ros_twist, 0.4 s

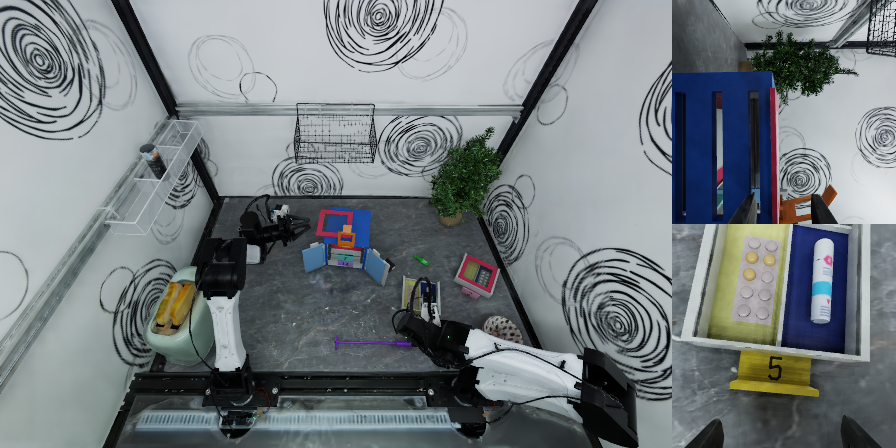R 169 -220 46, 57 -14 -81, -11 -99 9, 69. L 481 152 152, 30 -95 0, 0 0 100, 30. Camera -126 52 888, 64 0 -77, 0 -100 1

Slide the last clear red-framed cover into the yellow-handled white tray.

right_twist: {linear: {x: 0.002, y: 0.000, z: -0.017}, angular: {x: 0.01, y: -0.01, z: 0.00}}
right_gripper: {position: 0.070}
left_twist: {linear: {x: 0.000, y: 0.000, z: 0.001}, angular: {x: 0.00, y: 0.00, z: 0.00}}
left_gripper: {position: 0.030}
